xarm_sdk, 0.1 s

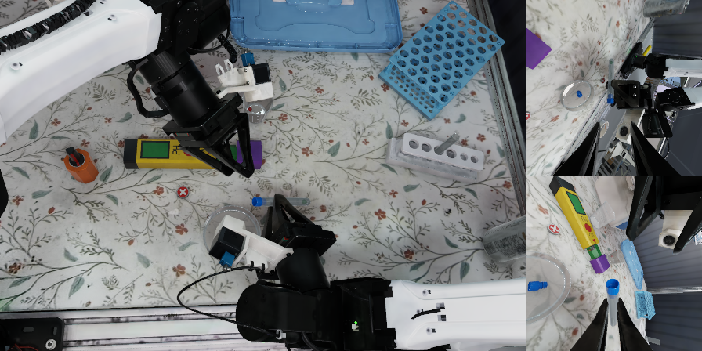R 169 -92 102, 92 17 -35, 39 -40 83, 12. L 205 -31 163, -57 -55 -61, -35 -51 79, 38. Camera -1 3 694, 34 -12 -93, -4 -99 11
right.set_servo_cartesian([169.5, -92.3, 101.7, 113.0, -25.7, 90.0])
right.set_gripper_position(110)
left.set_servo_cartesian([204.9, -30.7, 162.6, 127.7, 5.9, -41.6])
left.set_gripper_position(345)

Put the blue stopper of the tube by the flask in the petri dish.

right.set_servo_cartesian([175.8, -91.8, 113.3, 110.3, -27.9, 88.8])
right.set_gripper_position(0)
left.set_servo_cartesian([201.2, -35.8, 156.3, 127.9, 5.6, -40.8])
left.set_gripper_position(349)
